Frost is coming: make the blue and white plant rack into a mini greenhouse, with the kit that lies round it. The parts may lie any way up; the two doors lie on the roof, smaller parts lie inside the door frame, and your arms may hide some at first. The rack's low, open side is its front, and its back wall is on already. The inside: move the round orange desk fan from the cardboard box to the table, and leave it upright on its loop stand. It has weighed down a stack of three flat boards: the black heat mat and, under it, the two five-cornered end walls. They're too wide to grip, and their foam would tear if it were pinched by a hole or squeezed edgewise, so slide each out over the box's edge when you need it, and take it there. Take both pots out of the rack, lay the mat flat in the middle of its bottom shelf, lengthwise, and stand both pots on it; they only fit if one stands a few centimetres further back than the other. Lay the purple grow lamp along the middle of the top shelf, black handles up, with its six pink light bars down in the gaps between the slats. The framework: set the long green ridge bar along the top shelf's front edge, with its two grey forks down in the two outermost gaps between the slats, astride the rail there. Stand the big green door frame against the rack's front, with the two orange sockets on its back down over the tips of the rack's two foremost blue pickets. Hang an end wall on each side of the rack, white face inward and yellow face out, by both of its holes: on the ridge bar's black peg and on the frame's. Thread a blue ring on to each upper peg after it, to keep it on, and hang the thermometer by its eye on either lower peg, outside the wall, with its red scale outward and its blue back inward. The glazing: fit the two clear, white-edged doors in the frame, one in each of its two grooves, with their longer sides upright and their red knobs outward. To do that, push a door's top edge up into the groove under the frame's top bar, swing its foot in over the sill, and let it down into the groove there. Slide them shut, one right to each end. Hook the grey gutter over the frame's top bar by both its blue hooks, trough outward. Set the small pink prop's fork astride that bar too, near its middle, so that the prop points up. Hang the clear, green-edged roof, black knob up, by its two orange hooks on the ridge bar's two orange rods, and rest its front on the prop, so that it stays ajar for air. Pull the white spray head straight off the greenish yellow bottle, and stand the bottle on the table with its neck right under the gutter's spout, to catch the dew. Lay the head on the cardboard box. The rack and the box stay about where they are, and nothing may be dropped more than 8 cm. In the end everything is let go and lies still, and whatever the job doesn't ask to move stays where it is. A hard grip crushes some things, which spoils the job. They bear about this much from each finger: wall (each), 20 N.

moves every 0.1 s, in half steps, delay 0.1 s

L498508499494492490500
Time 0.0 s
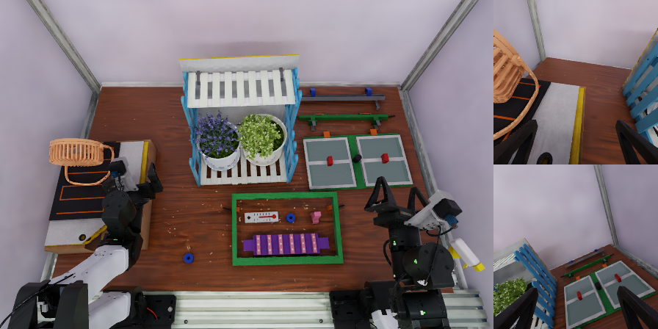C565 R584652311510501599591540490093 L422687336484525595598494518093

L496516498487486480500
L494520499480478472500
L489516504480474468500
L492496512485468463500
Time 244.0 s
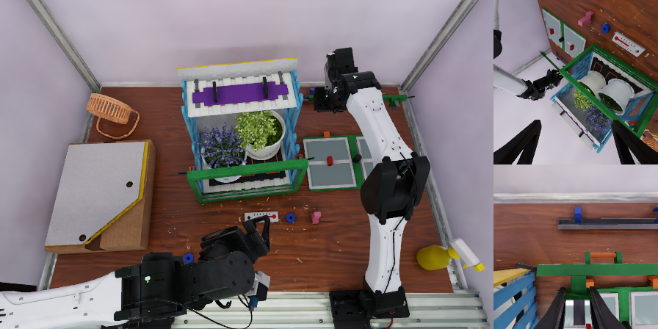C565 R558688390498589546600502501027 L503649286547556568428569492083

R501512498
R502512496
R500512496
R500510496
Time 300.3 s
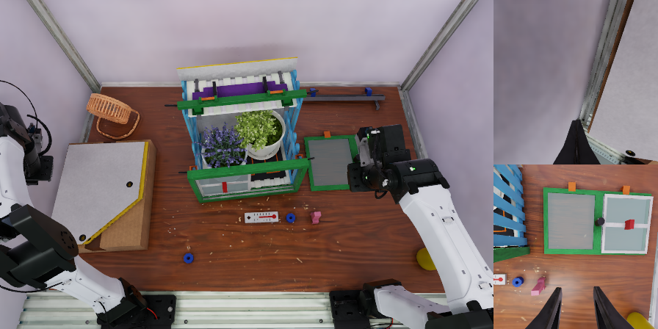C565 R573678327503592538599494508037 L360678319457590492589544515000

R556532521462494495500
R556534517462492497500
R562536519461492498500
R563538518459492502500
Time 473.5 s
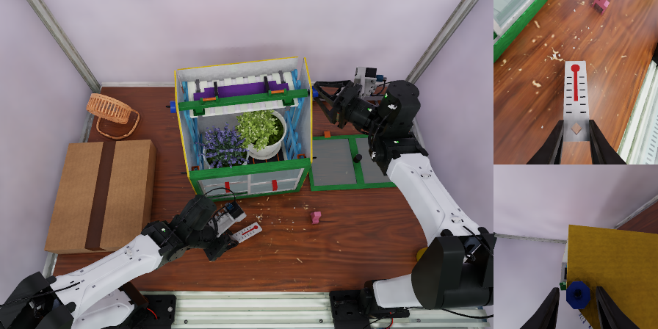C565 R540641366424513564520598503043 L491704288562578510554467422030

L472436493475456488490
L471442499477456488490
R496502496500496500500 L469446500476454490490
R493502492500494500500 L469446500476454490490
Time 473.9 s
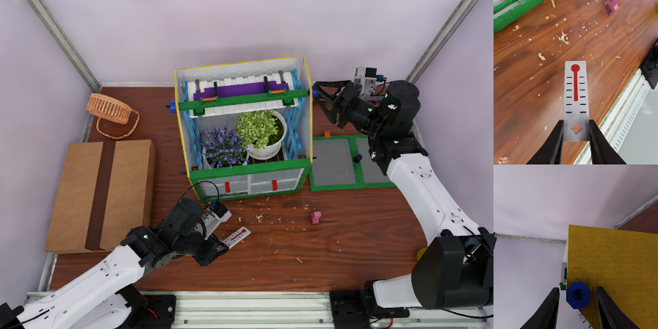C565 R540641366424513564520598503043 L484699283560580508568455442030

R518502473499494497500 L471446499477456488490
R542502456501494494500 L471448499478458489490
R540502455501494494500 L482454505487468489490
R554514449510504485500 L482454505487468489490
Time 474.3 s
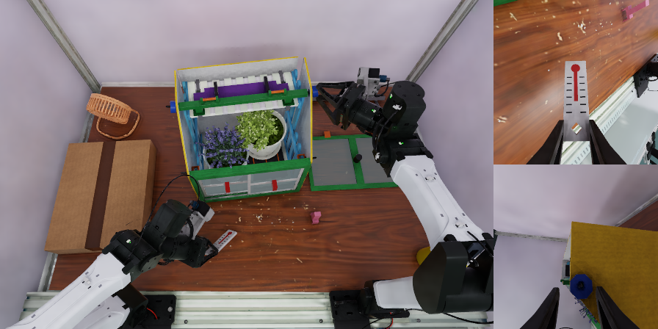C565 R543638363424513564520598505043 L478696280558581507578448466030

R555530447513508478500 L480452504487466489490
R544542457508508479500 L487454509494472490490
R540536464512512475500 L489454513494474490490
R534538468518514469500 L489456517492472489490
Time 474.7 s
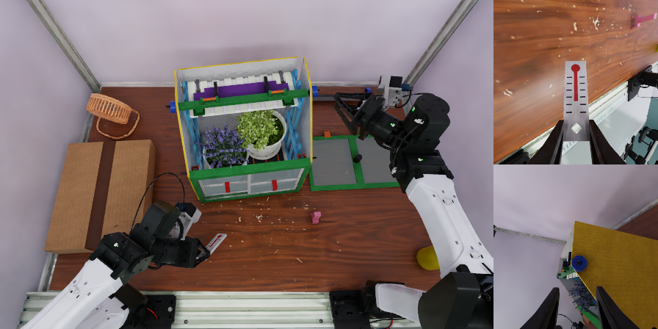C565 R551637356428513568528595512043 L473693277557582505582445484030

R537550460520518463500 L483456525490466488490
R542550456522522460500 L481456529489464490490
R536552453523522458500 L481456533487464489490
R528554452522522455500 L482458536487464491490
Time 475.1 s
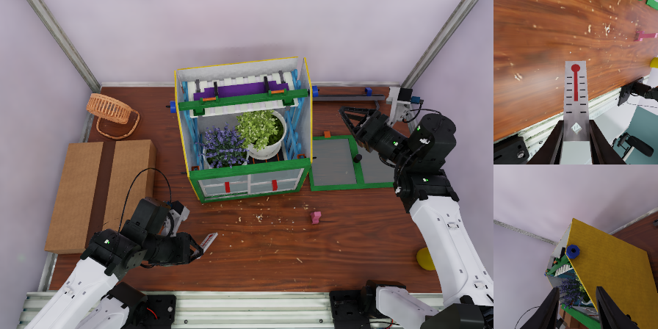C565 R554640349434515573541589519043 L470691278556583504583444503030

R519562452520522454490 L480462537486462493490
R514568453519522452490 L479468534483462494490
R504574451516520450495 L476468535483462494490
R503576453514522449500 L476468535483462494490
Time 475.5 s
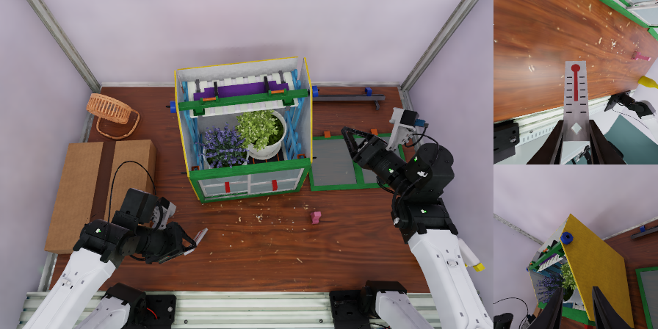C565 R556645339446516582563573527034 L465689281556583503578446530030

R502576454514524449500 L476468535482462496490
R504576455514526449500 L476468535482462496490
R505574458515530452500 L476470535482462496490
R506568461516534454500 L475472537484460497490
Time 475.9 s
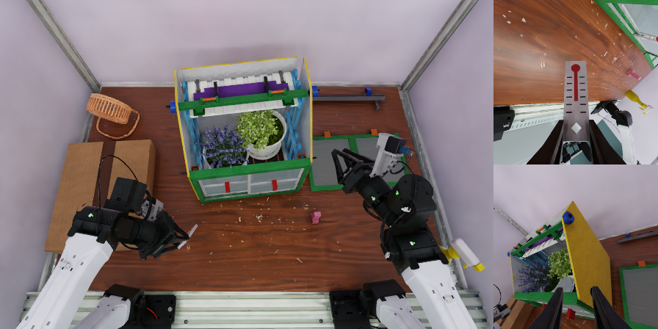C565 R552651329455517587579554530034 L460687285556583501570452553030

R494562463518536460500 L476472539484460497490
R486552466522540464500 L478470545485460495490
R475546474520538474500 L481472547487462494490
R476540481518536482500 L486474547490464493490
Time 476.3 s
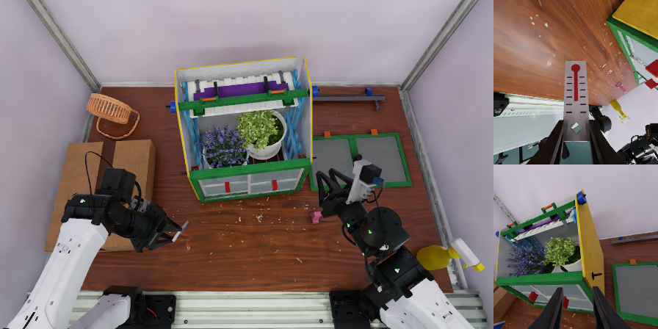C565 R545658320462515591587538531034 L457685289557582500558460571030

R478536489515534487500 L489474544492468494490
R473540491512530490500 L492474543492470494490
R467540490511524492500 L491474545494472495490
R461540488508518493500 L491474545495472493490
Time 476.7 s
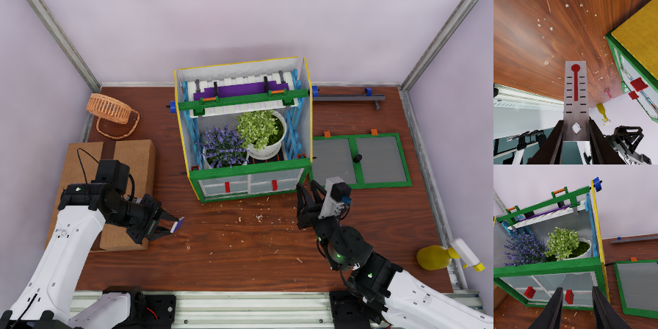C565 R533665315470512594593526526034 L455684294559580501543468584030

R481528493506516496500 L494478535498478495490
R479528492506514496500 L494478535498478495490
R470536489506514492500 L493476537496476496490
R450554484503510486500 L489474544494472495490
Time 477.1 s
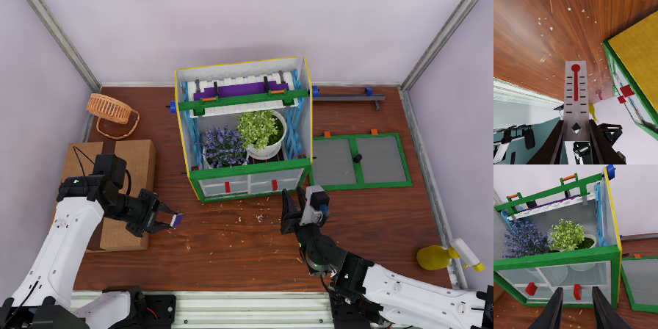C565 R526670313474512596595522523034 L454683298562579501533473591030

R465538489503508490500 L491478536499478497490
R468522493505510494500 L492478534497478496490
R461522492505510494500 L491478536496476496490
R444542488505508485500 L489476544492472494490
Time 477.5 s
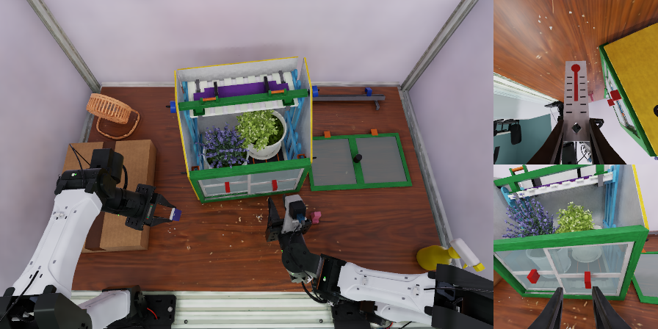C565 R517678310475514596596515523034 L453682301563577502522479595029

R460540491503508486500 L490478538496476496490
R462538497503508486500 L491478540494474495490
R455534500504510488500 L490476542491470496490
R451538500503508486500 L489476546489470495490
